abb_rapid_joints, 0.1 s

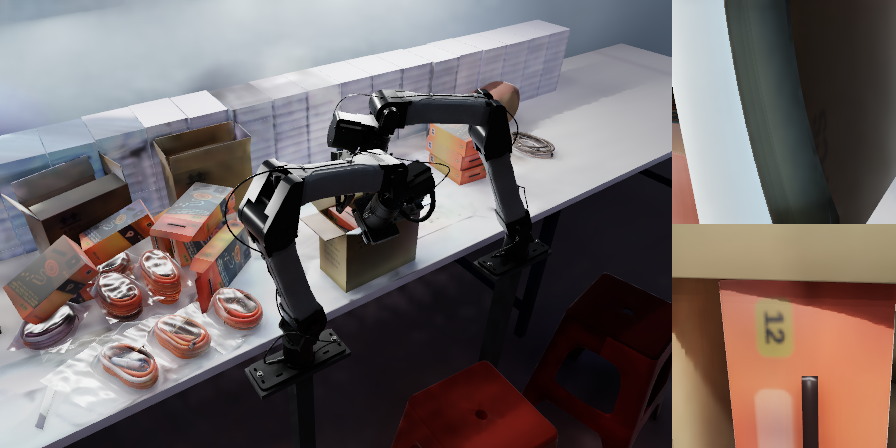R joints 67 114 119 -80 1 66, 166 75 205, 12 24 -96, 4 -97 -23, 74. L joints -87 76 66 -70 -34 10, 106 82 174, 57 -10 -82, -82 5 -57, 34. Camera -685 662 884, 69 -44 -58, -54 -84 0
T_ROB_R: MoveAbsJ [67.4,113.8,119.2,-80.1,1.1,66.0], vmax, fine, tool0;
T_ROB_R: g_MoveTo 73.6;
T_ROB_L: MoveAbsJ [-87.1,76.3,65.8,-70.3,-33.9,10.4], vmax, fine, tool0;
T_ROB_L: g_MoveTo 34.3;

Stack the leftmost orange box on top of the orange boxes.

T_ROB_R: MoveAbsJ [67.3,113.1,118.4,-79.5,1.0,65.9], vmax, fine, tool0;
T_ROB_R: g_MoveTo 72.8;
T_ROB_L: MoveAbsJ [-86.8,78.5,66.2,-68.8,-30.1,7.6], vmax, fine, tool0;
T_ROB_L: g_MoveTo 34.5;
